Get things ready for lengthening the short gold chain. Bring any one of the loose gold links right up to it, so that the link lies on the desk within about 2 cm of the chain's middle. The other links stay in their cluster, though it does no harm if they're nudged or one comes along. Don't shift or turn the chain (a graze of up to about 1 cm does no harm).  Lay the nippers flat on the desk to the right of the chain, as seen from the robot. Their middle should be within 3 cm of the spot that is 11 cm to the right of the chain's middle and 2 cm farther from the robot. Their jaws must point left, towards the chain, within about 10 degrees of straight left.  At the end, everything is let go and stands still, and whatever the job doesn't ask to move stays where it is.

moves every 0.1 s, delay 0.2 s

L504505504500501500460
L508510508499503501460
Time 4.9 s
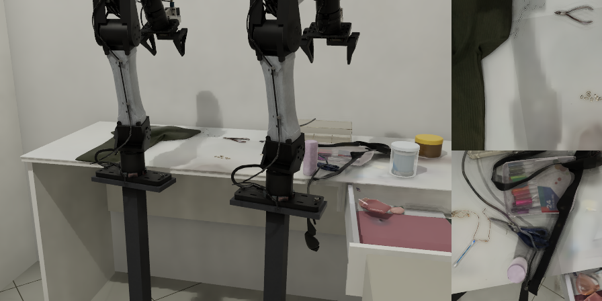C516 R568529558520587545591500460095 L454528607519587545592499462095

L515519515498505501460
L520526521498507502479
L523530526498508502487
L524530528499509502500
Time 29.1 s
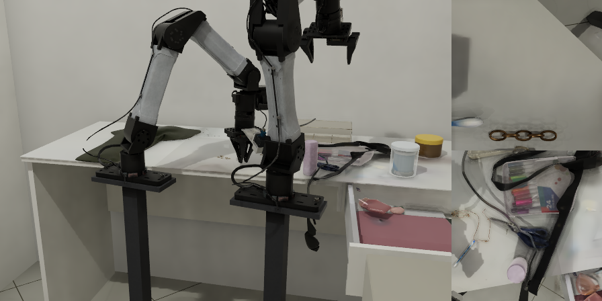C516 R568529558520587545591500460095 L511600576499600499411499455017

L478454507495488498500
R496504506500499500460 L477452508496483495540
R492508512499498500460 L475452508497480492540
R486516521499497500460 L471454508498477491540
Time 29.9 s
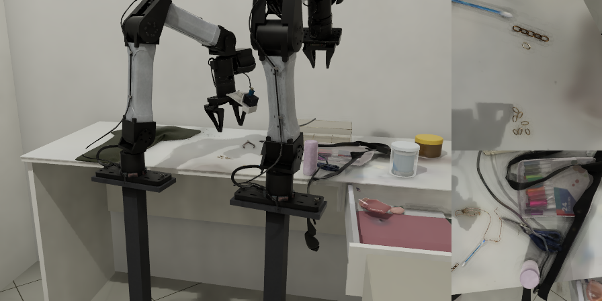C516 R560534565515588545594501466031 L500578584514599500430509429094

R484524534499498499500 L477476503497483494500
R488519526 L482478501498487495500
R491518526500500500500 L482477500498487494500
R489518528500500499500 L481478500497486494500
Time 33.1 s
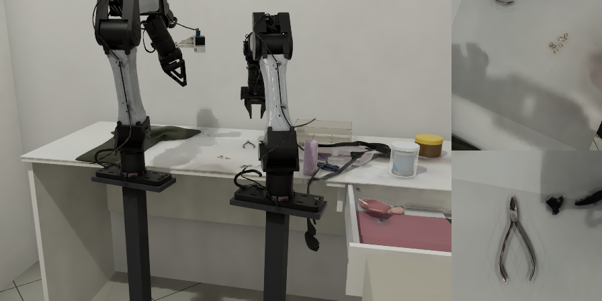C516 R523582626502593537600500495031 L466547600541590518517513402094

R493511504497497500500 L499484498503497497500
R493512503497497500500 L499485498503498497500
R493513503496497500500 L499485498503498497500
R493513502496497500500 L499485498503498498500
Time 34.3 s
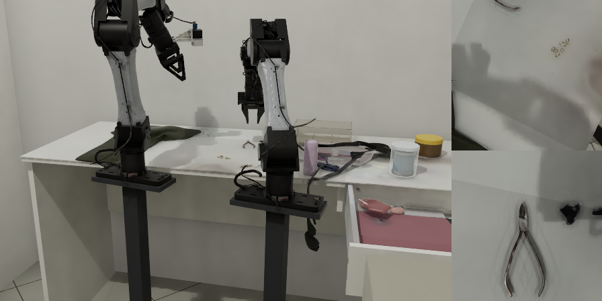C516 R521587628501594534600500498031 L465543598542588522520514403094

R500502499
R501502499
R501502499
R501502499
R501502499
R501502499
R501502499
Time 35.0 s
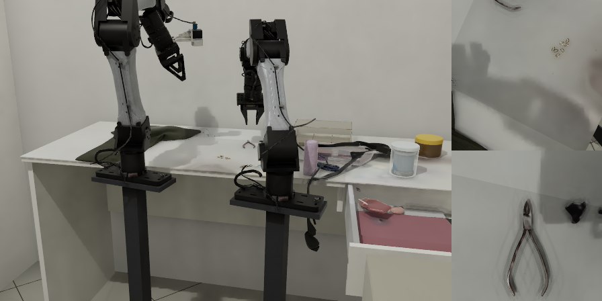C516 R521587628501594534600500499031 L465543599542588521520514403094

hold
hold
R501499501
R501498501
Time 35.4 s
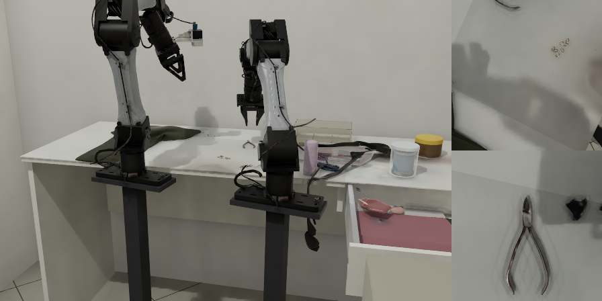C516 R521588627501594533600500499031 L465543599542588521520514403094

R500499501
R500498501
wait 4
R500503506
R500509512
R499518523
R498525532500499500500
R498519525
R499518519
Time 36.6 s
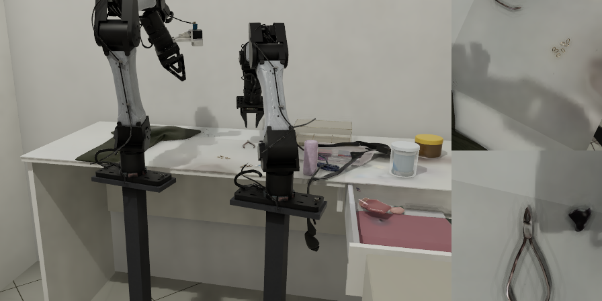C516 R520592633501594533600500499031 L465543599542588522520514403094

R499515514
R499509514
R499514509
R500516505
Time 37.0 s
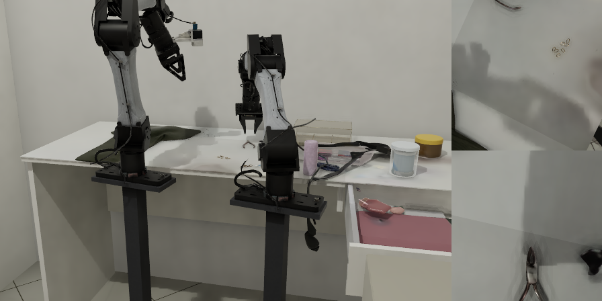C516 R520598639500594534600500499031 L465543599542588522520514403094

R500512504
R499512505
R499511505
R499511505
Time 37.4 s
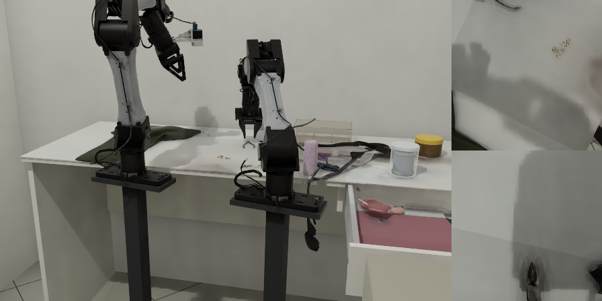C516 R520602639501595532600500500031 L465543599542588522520514403094

R500513503
R500516501
R500518499
R500518499
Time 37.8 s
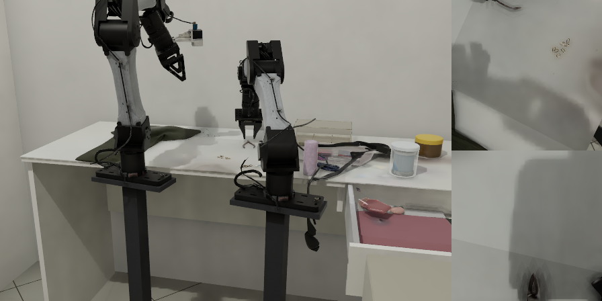C516 R519603640500594534600500500031 L465543599542588522520514403094

R500515498
R500512499
R500509499
R500508499
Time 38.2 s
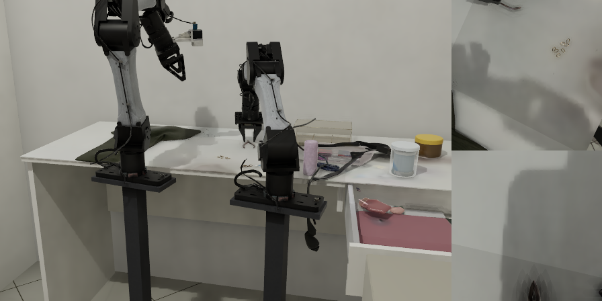C516 R520606640500594534600500500031 L465543599542588522520514403094

R500508499
R500508498
R500508498
R500507498
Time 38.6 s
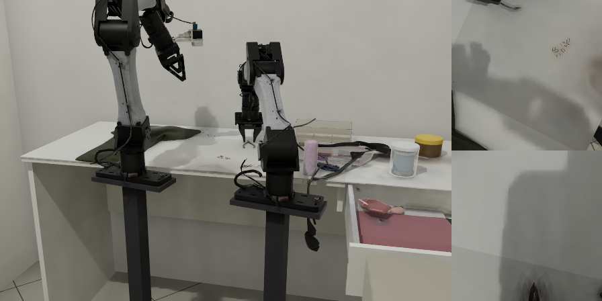C516 R519606640500594534600500500031 L465543599542588522520514403094

R500506498
R500506498
R500506498
R500506498
R500506498
R500506498
R500506498499500500495
R500506498499500500495
R500506498499500500490
R501505497499500499490
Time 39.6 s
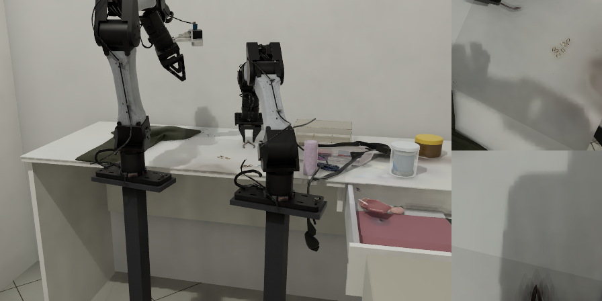C516 R519606641499594534600501500027 L465543599542588522520514403094

R502505497498500499490
R503505496498500498491
R504505496498501498492
R505505496498501497494
